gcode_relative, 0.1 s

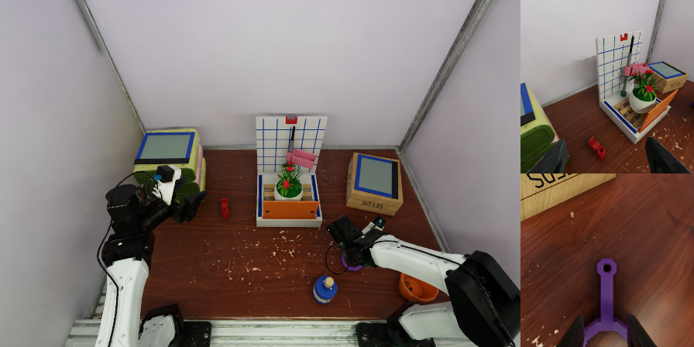R 250 -261 54, 44 -41 -80, -70 -72 -1, 37. L 304 248 307, 79 -58 -21, -59 -81 0, 72. Camera -117 54 883, 63 2 -78, 1 -100 -1

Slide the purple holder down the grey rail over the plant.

T1 G91 G1 X0.0 Y0.0 Z0.0 A0.0 B0.0 C0.0 S35.7
